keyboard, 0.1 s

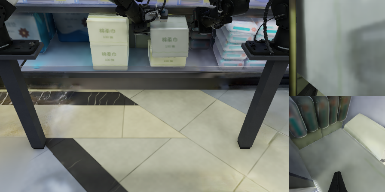R 197 440 988, -48 59 65, 12 78 -62, 0. L 21 442 984, 42 70 58, -1 64 -77, 60. Camera 361, 1 64 77, 100 -1 0

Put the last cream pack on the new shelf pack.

R> d5 f4 s16 i1 l4 L> a4 f11 s18 i1 q1
